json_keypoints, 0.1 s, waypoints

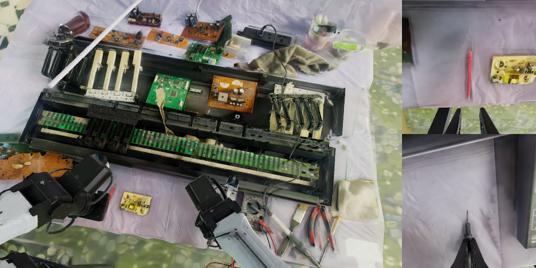R 243 -98 12, 13 -2 -99, -16 -99 0, 6. L 201 214 73, 12 1 -99, 3 -100 0, 23. Camera 136 -75 828, 39 10 -92, 24 -97 0
{"right": {"points": [227.7, -95.0, 131.2, 245.3, -85.3, 12.2, 241.0, -110.7, 12.3]}, "left": {"points": [186.4, 213.7, 191.7, 202.0, 192.8, 72.6, 200.8, 236.1, 72.7]}}

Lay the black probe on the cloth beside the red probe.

{"right": {"points": [231.7, -94.3, 181.9, 248.7, -76.4, 64.0, 245.9, -96.1, 62.3]}, "left": {"points": [191.0, 200.9, 205.7, 207.3, 164.9, 90.3, 205.6, 208.1, 84.9]}}
